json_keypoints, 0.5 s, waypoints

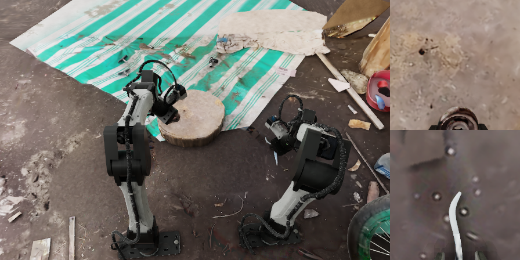R 328 -307 22, 37 18 -91, 44 -90 0, 24. L 441 94 122, 22 -45 -87, -81 -58 9, 31. Camera -128 44 878, 55 -3 -83, -8 -100 -2
{"right": {"points": [283.7, -328.4, 131.1, 318.2, -287.0, 21.7, 337.5, -326.7, 21.6]}, "left": {"points": [414.2, 147.9, 225.8, 420.3, 79.3, 124.3, 461.3, 108.4, 119.7]}}

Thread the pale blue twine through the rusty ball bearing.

{"right": {"points": [282.7, -328.7, 130.0, 318.2, -293.6, 19.9, 331.0, -320.7, 19.4]}, "left": {"points": [415.1, 147.2, 225.7, 432.8, 87.7, 122.5, 449.0, 99.2, 120.5]}}
